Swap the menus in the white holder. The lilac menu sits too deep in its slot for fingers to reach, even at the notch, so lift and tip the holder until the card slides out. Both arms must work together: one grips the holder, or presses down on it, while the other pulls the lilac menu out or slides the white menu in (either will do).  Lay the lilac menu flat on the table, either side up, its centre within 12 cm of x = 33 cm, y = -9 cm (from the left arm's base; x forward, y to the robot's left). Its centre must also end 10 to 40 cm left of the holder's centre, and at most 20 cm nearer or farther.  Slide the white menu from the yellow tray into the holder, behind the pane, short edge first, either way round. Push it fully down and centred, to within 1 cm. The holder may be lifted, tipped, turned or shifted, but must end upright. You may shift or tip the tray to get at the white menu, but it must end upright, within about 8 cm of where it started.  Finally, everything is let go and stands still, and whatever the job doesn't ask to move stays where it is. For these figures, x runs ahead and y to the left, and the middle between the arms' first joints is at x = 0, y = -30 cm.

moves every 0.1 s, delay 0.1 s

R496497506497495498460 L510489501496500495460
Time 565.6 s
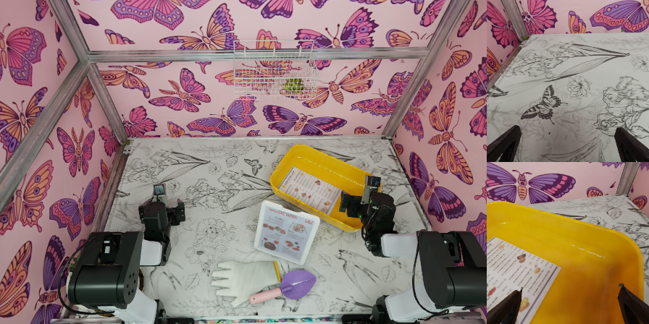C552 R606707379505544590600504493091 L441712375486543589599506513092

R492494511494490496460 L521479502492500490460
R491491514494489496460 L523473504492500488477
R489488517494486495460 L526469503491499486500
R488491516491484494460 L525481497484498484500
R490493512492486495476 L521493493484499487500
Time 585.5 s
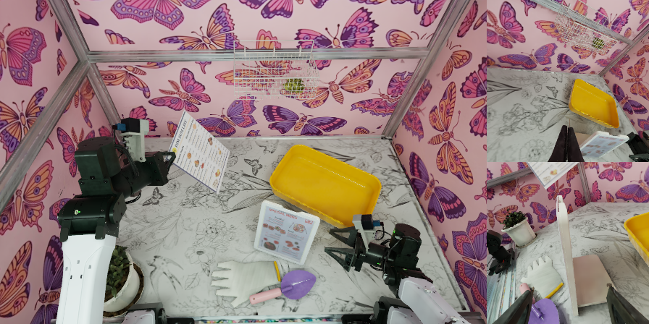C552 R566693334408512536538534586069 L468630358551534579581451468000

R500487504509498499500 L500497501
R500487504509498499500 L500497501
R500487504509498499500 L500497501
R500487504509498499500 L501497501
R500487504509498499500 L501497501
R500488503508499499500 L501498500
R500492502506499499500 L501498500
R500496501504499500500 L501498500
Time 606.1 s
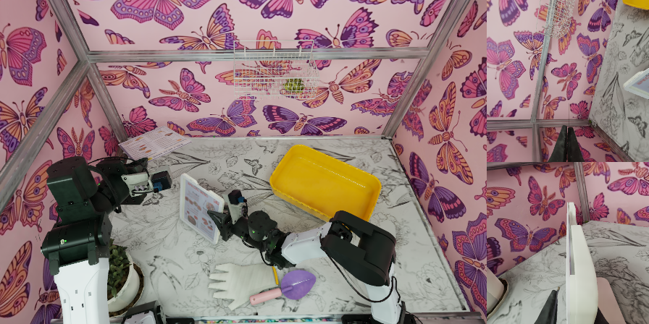C552 R483692359417510555556525579016 L450631353530534589522589459000

R503508498499499499489
R503508498499500499489
R503508498498500499489
R503504498
R503500498
R502497498
R502493498
R502487498
R502482498
R502472498
R501463498
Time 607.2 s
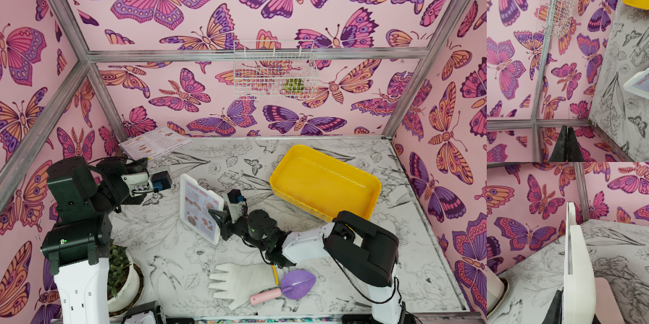C552 R483691359418513555556526579012 L450631353530534589522589459000

R501452499
R501442499502500503490
R499438500506500504490
R497434500510500505490
R493437500517500503490
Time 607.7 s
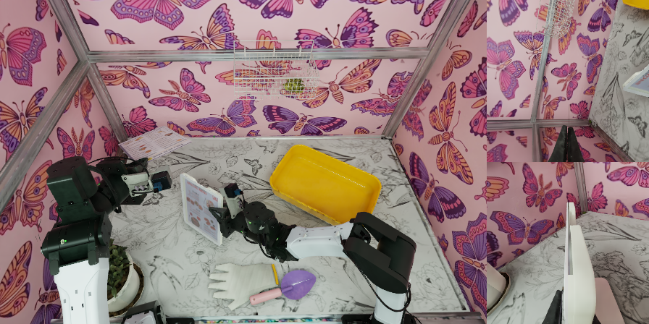C552 R484687358419523554558524577012 L450631353530534589522589459000

R489441499522499501490
R487445498526499499490
R485449498529499498490
R484452499530500497490
R483458501531501495490
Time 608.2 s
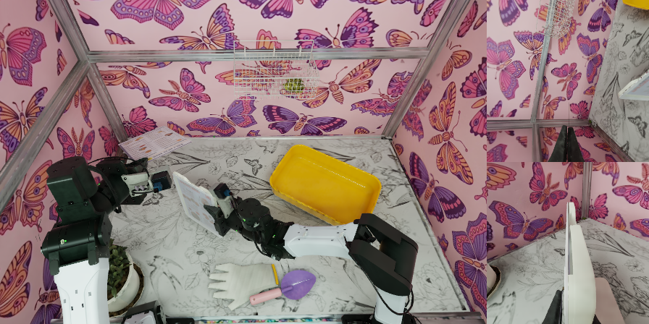C552 R480682358420523555557503582012 L450631353530534589522589459000

R483464502530501494490
R484468502530501494490
R485469502530501495490
R486468502530501496490
R485467502531501497490
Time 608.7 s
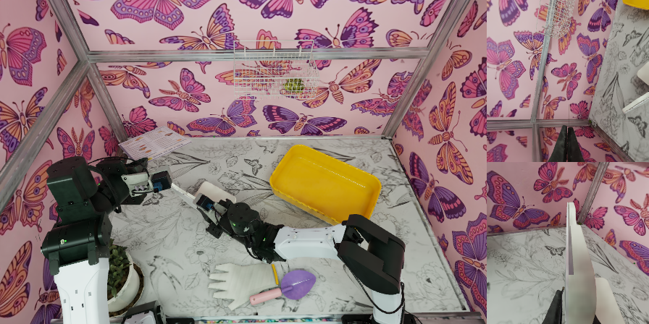C552 R475684357422525558551470581012 L450631353530534589522589459000

R485464502531500498490
R484463502532500498490
R484462502532500499490
R484463501533500499490
R485464501533500498490
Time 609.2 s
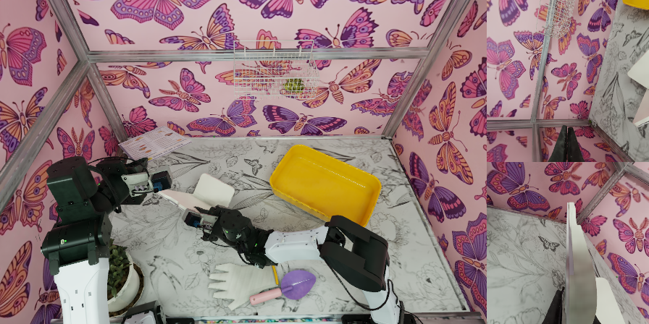C552 R470689356424524560538441571012 L450631353530534589522589459000

R485464501533500498490
R485463501533501498490
R486464501532501499490
R487466500532500499490
R488468500531500499490
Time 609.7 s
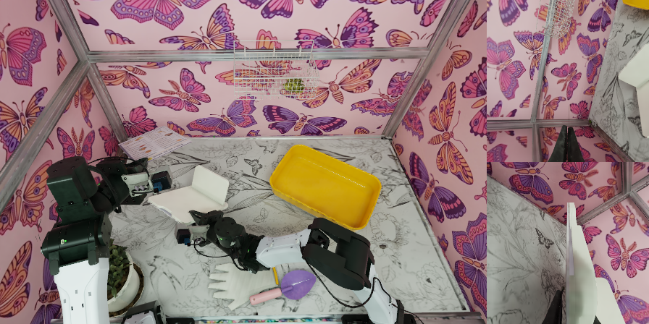C552 R465694355425521563521418553012 L450631353530534589522589459000

R489470500531500499490
R489471500531501499490
R490471500532500499490
R492464499525501503490
R492462499524500504490
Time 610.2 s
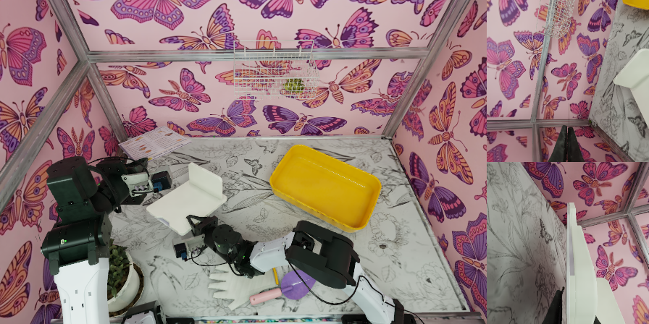C552 R462702354426518565503405530012 L450631353530534589522589459000

R492460499523501505490
R491461499523500506490
R493462499519501507490
R494464498517501507490
R493464498517500507490
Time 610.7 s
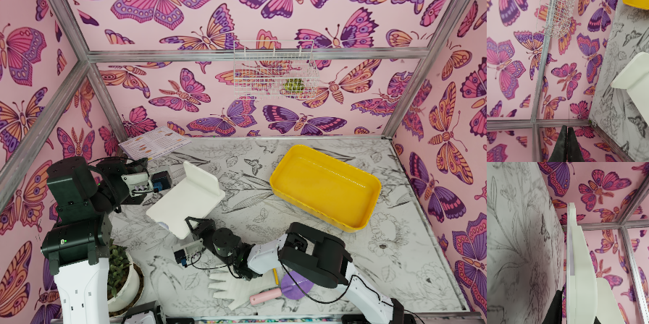C552 R461705354426514565494401514012 L450631353530534589522589459000

R493463498518500507490
R493465498518500507490
R493465498516500507490
R493462497514500509490
R494459497512500511490
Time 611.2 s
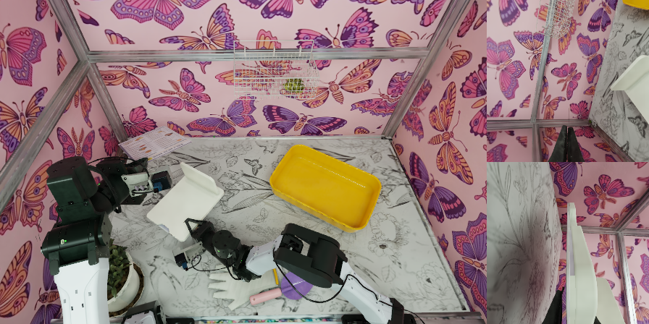C552 R460708354426513566486401504012 L450631353530534589522589459000

R495456497510500513490
R495456497509500513490
R495458497509500513490
R495458497508500513490
R495458497508500513490
R495459497508500513490
R495459497508500513490
R495459497508500513490
R495459497508500513490
R495459497508500513490
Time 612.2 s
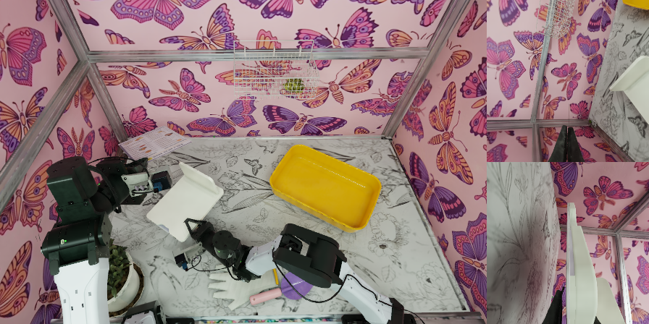C552 R459707354426512566486401501012 L450631353530534589522589459000

R496461498507500512490
R498467499506501511490
R500474501505501508490
R502479502504501507490
R502481502503501506490
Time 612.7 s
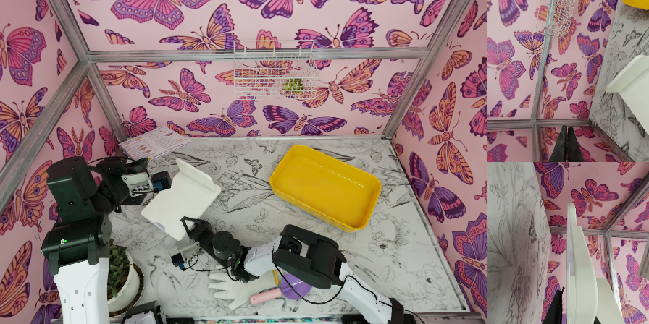C552 R458702353425505566491400497012 L450631353530534589522589459000

R502482502503501506490
R502482502502501506490
R502482501502501506490
R502482501502501506490
R502482501502501506490
R501482501502501506490
R501483501502501506490
R501483501502500506490
R501484501502500505490
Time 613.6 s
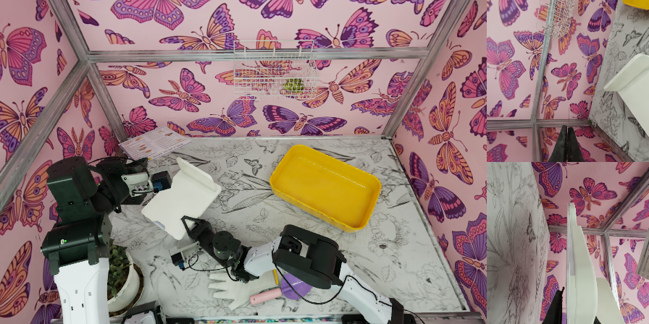C552 R458701353425503566492400496012 L450631353530534589522589459000

R501485500502500505490
R501486500502500505490
R501486501502500504490
R501486500502500504490
R501487500502500504490
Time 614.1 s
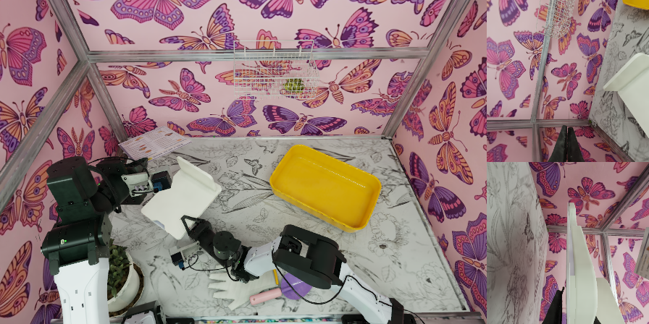C552 R458700353425502566493400496012 L450631353530534589522589459000

R501487500502500504490
R501487500502500504490
R501487501502500504490
R501487501501500504490
R500488500501500503490
R501490500501500503490
R501490501501500503490
R500490500501500503490
R500490500501500503490
R503493499506500497490
R505497499510500491490
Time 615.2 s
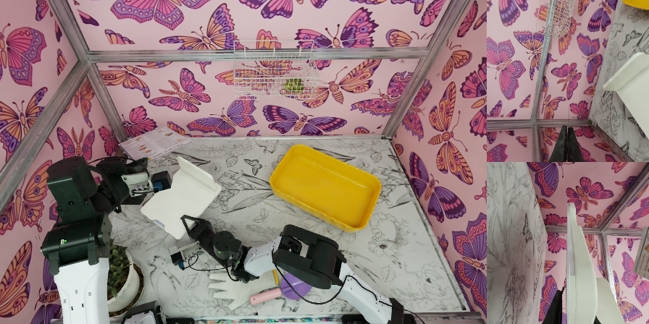C552 R458700353425502566494400495012 L450631353530534589522589459000

R507501498514499486490
R509506497515499482490
R510507496515499480490
R510505497516499480490
R509501498514499483490
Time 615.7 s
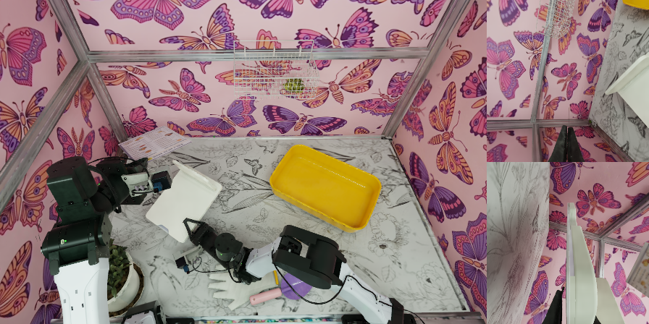C552 R460705352426505567475405481012 L450631353530534589522589459000

R508498498512498486490
R506493499508498491490
R504490500505499495490
R504487502503499498490
R504486503
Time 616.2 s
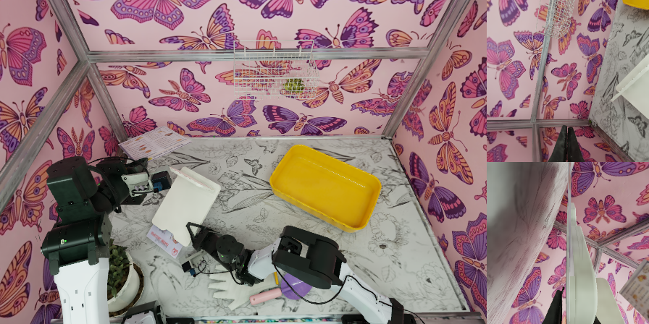C552 R461709351426509567462412470012 L450631353530534589522589459000

R507486509500499501490
R509486513
R512486519498499502490
R515486525497500503490
R517486527496500504490
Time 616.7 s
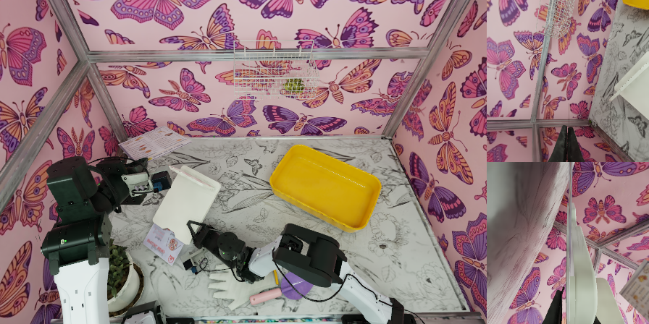C552 R462709353425509566462413469012 L450631353530534589522589459000

R517487526495500504490
R516487523495499505490
R515487521495498505490
R514486520495498505490
R515486520495498505490
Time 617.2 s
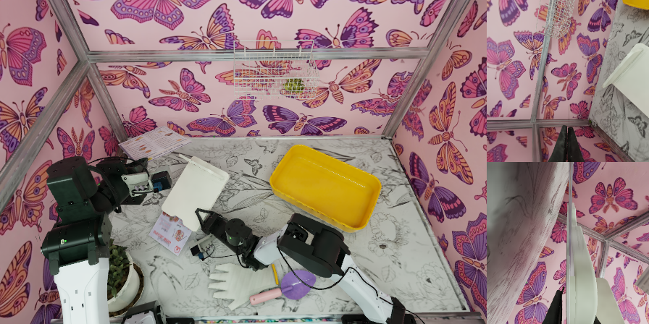C552 R467709364427510567464410474012 L450631353530534589522589459000

R516486520496498505490
R517485520496498505490
R517485520496498505490
R517485520496498505490
R518485519496498505490
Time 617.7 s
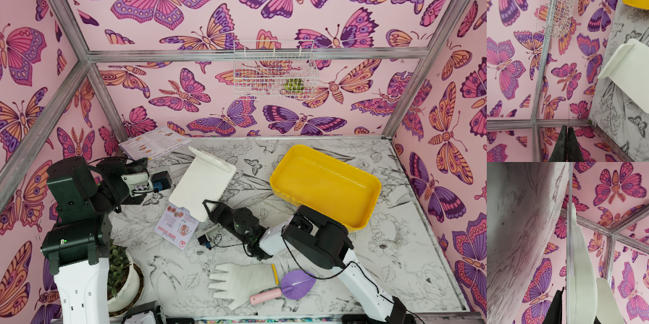C552 R473709372427510567467408478012 L450631353530534589522589459000

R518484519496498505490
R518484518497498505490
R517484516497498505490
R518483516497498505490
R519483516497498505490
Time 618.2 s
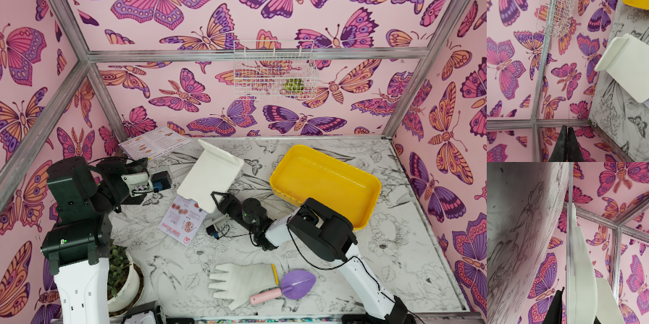C552 R479709381426511567470407482012 L450631353530534589522589459000

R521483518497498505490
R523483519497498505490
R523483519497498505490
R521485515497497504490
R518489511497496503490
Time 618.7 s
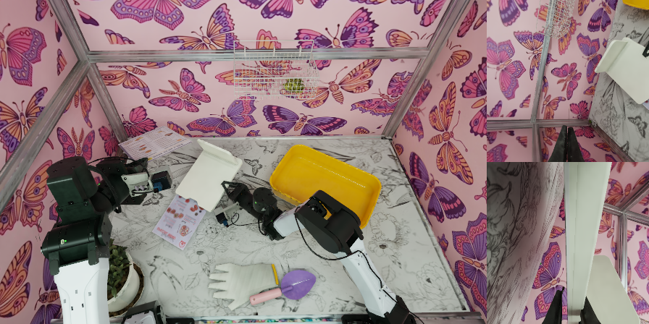C552 R488707391428509569474405486012 L450631353530534589522589459000

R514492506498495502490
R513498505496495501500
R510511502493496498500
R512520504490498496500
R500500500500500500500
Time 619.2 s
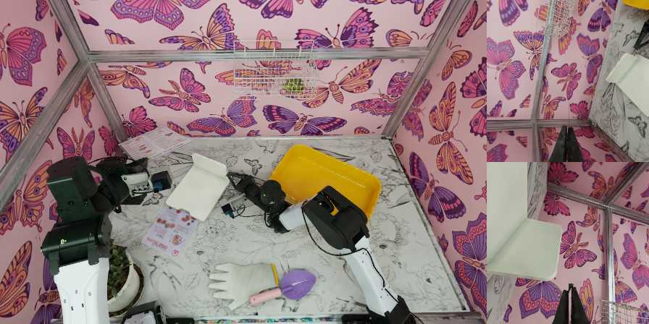C552 R492699394426500567481404479000 L450631353530534589522589459000

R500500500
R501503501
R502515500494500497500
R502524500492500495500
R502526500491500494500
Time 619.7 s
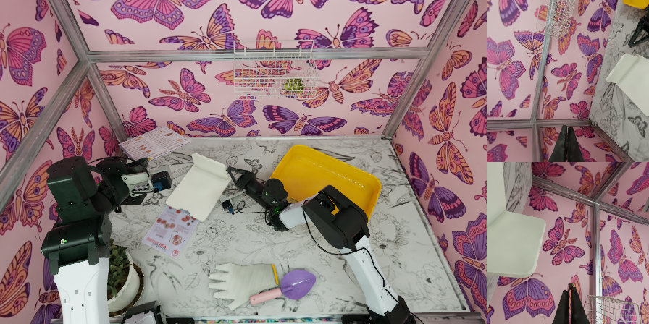C552 R492692395426490567486405471000 L450631353530534589522589459000

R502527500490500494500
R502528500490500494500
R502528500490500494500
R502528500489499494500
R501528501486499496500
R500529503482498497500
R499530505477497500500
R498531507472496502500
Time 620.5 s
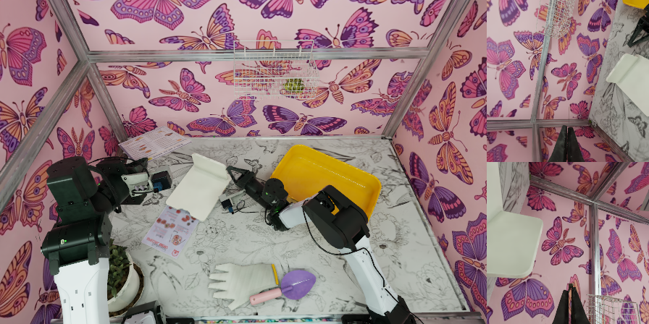C552 R492691395426490566488405472000 L450631353530534589522589459000

R499533509467495504500
R498536509462494505500
R499536509457494507500
R502537510453494508500
R503536510450495509500
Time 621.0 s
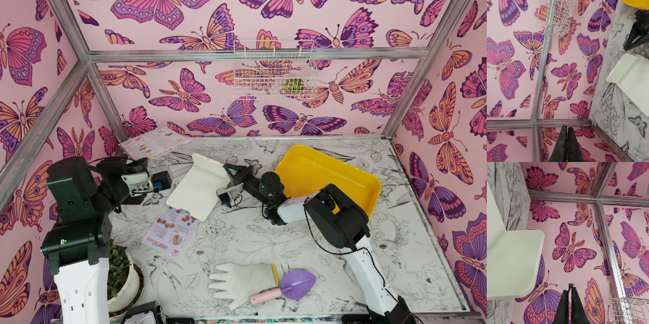C552 R489691398423496563502400495000 L450631353530534589522589459000

R503533509448495510500
R504532508446496511500
R505532505444497512500
R507533504442498512500
R508533502441499511500
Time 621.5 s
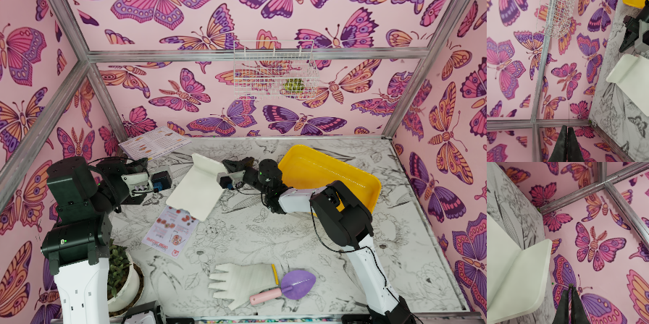C552 R489691404419508558520410539000 L450631353530534589522589459000

R509531500442500511500
R510529498442501510500
R511529496444502510500
R511528495446502509500
R513528493448503507500
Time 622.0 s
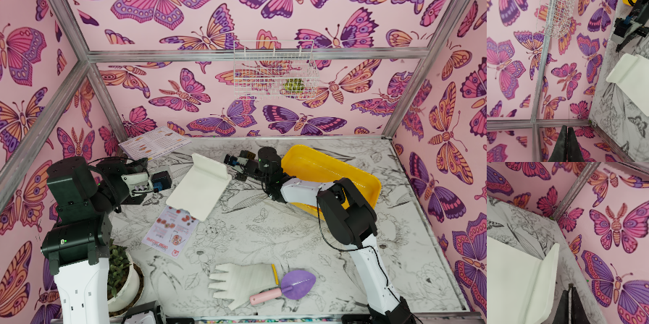C552 R489691408416519551534445576000 L450631353530534589522589459000

R513527492451503506500
R513525491455503504500
R513523491460503503500
R512523490465502501500
R512523490471502500500
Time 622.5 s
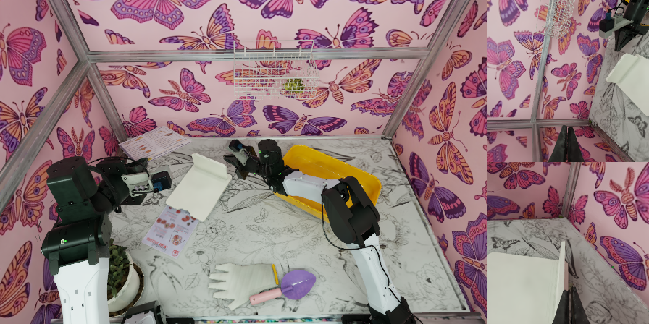C552 R491692410414526545541481589000 L450631353530534589522589459000

R512523491477501498500
R512522491481500497500
R511521492483500496500
R511520492485500496500
R511519493486500496500
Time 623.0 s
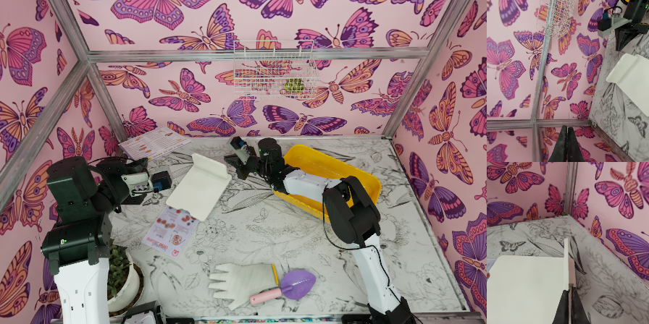C552 R491693409414528542542491590000 L450631353530534589522589459000

R511519493486500496500
R511519493486500496500
R511519493486500496500
R511519493486500496500
R511519493486500496500
R510519493487500496500
R508518493490500496500
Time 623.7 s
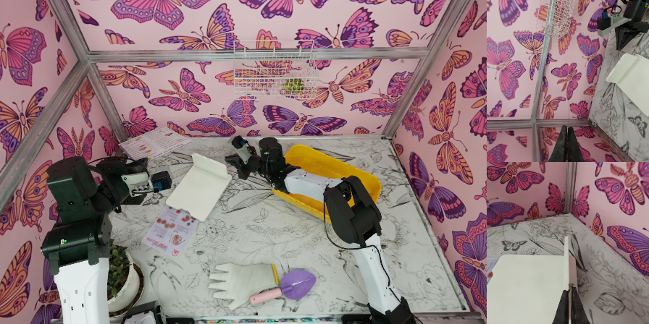C552 R492694409414530541542495591000 L450631353530534589522589459000

R505517493492500496500
R503518492493500496500
R503519492493500495500
R503518493493500495500
R503518493493500496500
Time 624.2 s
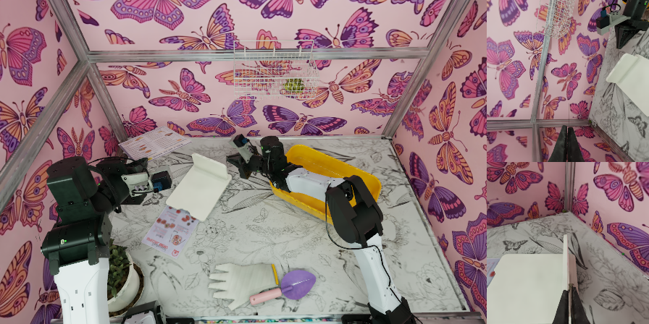C552 R493693410414531541542497591000 L450631353530534589522589459000

R502517493494500496500
R502517493494500496500
R502517493494500496500
R502517493494500496500
R502516493494500496500
R502517493494500496500
R502517493494500496500
R502517493495500496500
R502516493495500496500
R502517493495500496500
R500519494495499496540
R498522495495499496540
R496524496495499496531
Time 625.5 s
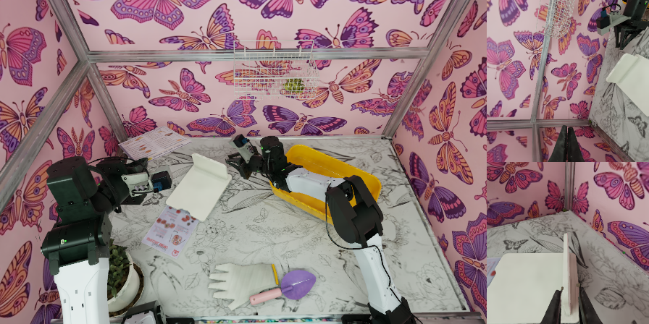C552 R493694409414532541542498591026 L450631353530534589522589459000

R495526497495498496506
R492531500495498496500
R489539501494498495500
R485554502492499494500
R482566502491499493500
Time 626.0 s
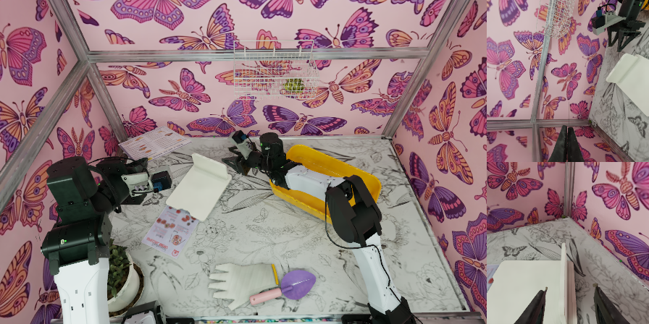C552 R492690412413528541542496591044 L450631353530534589522589459000

R480571501491499493500
R478569500491499493500
R480563499492500494500
R482558500492501494500
R488552498492501494500
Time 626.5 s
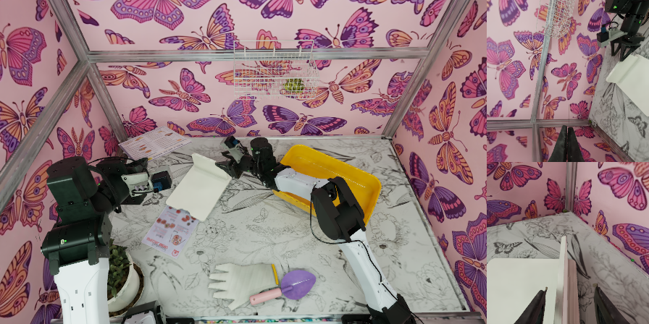C552 R484702415413529539540497591044 L450631353530534589522589459000

R492548497492501494500
R497546494492501493460
R498545494492501493460
R498545493492501493477
R500545495492501493492
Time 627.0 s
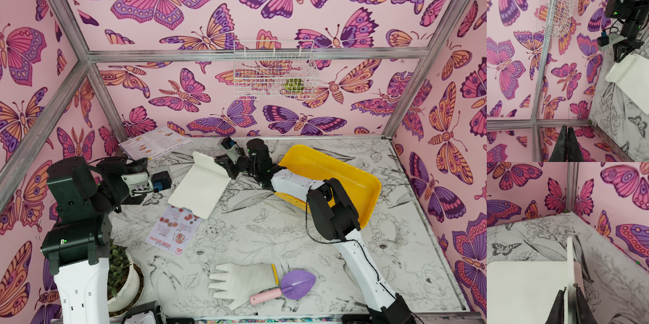C552 R482702416412528539540497592008 L450631353530534589522589459000

R499545494492501493493
R499545494492501493493
R499541495492501493493
R499537495492501493492
R499534495492501493493
R499531495492501493493
R499526495492502493493
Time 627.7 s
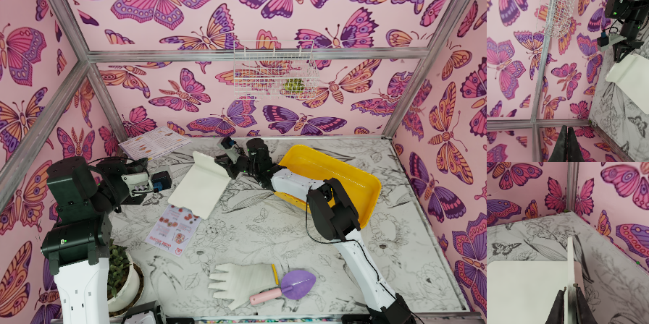C552 R482702416412529539540497592008 L450631353530534589522589459000

R499521494492502493493
R500514493493503494492
R500506492494503493493
R501495490494504493492
R502484489495504493493
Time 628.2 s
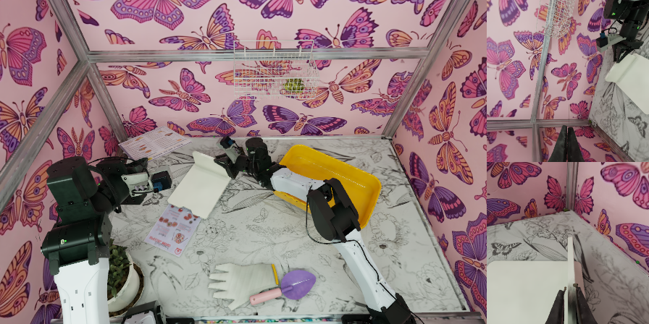C552 R482702416414531539541497591008 L450631353530534589522589459000

R503476486497505493492
R502470483500505495492
R501467477503507495492
R500465473506508496492
R501465469509509496492
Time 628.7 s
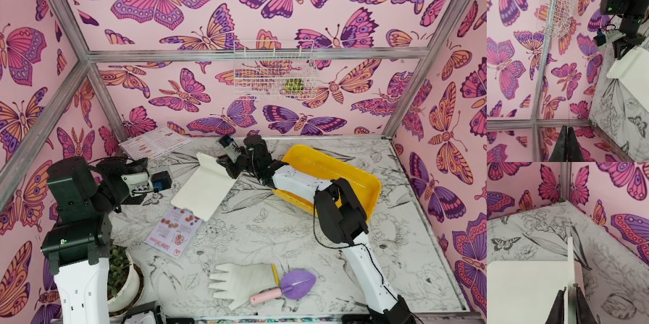C552 R485698411420541544547497588008 L450631353530534589522589459000

R502464468512510496492
R501467480512509499493
R501466485513509499492
R502470488513509499492
R504473487511509499492
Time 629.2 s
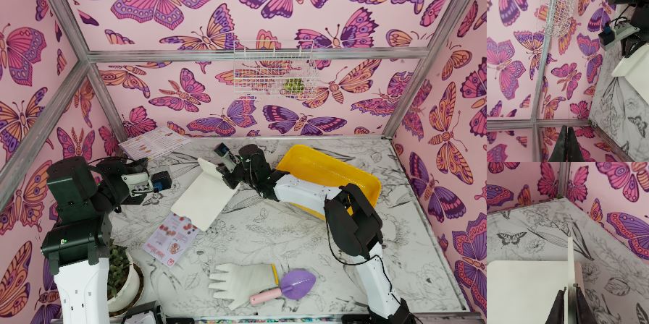C552 R486692399427545552553489584008 L450631353530534589522589459000

R503474488511508499492
R502477490511508499492
R502480492510507499492
R503482494509507499492
R503483495509506498492
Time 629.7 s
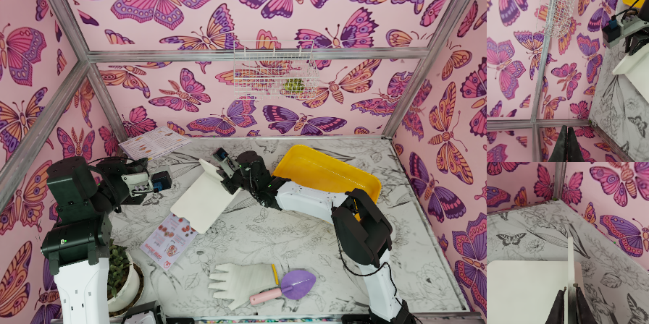C552 R487688393432543559558483580008 L450631353530534589522589459000

R504484495509506498493
R504485494509507498492
R504485496508506498492
R503487499508505499492
R503489502507504499492
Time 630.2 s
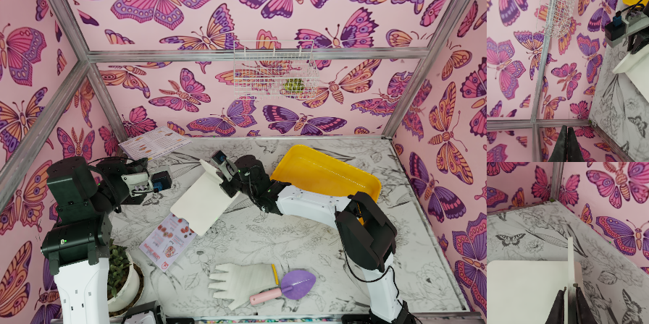C552 R487686390434542562560480577008 L450631353530534589522589459000

R503490502506504499492
R503489502506504499492
R503489502506503499492
R503489502506503499492
R503489502506503499492
R503489502506503499492
R503489502506503499492
R503489502506503499492
R502490502506503499492
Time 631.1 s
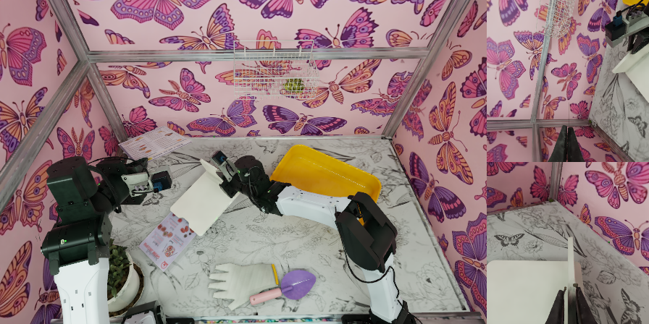C552 R487686390435542564561479576008 L450631353530534589522589459000

R501491502505502500492
R500494502503501500492
R500496501
R500497500
R500497500
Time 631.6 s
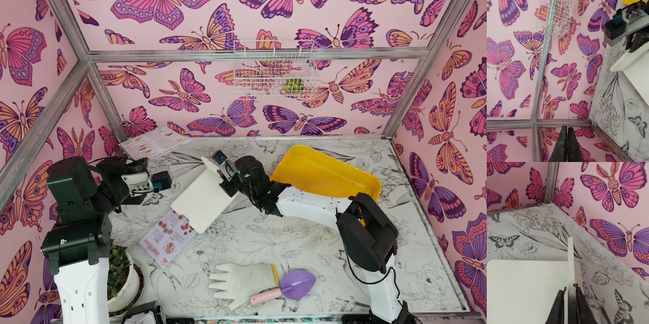C552 R488684391437540566562475574008 L450631353530534589522589459000

R499497500
R500497500
R500497500
R499497500
R499497500
R500497500
R499497500
R497492494504500501493
R494488489506500501493
R492484485508499501493
R489482483509498501493
R489483483508498501493
R489483484508498501493
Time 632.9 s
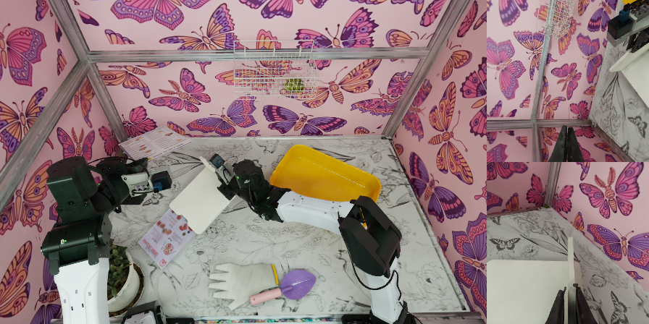C552 R487680386438536569562470572008 L450631353530534589522589459000

R491486488507498500493
R493489491506498499493
R496493495505498499493
R498496498504498498493
R499497499504498498493
